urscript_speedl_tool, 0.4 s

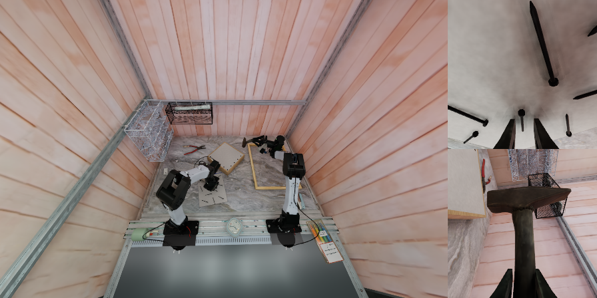R 241 708 672, -96 -4 29, 7 -99 9, 21. L -56 862 343, 19 98 -10, 51 -1 86, 18. Camera 878, 1 77 63, 100 -1 0

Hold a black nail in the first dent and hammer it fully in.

speedl(in_tool([0.000, 0.000, 0.000, 0.00, 0.00, 0.00]), a=5) # right
rq_move(255) # right
speedl(in_tool([-0.001, -0.003, -0.003, 0.00, 0.00, 0.00]), a=5) # left
rq_move(255) # left
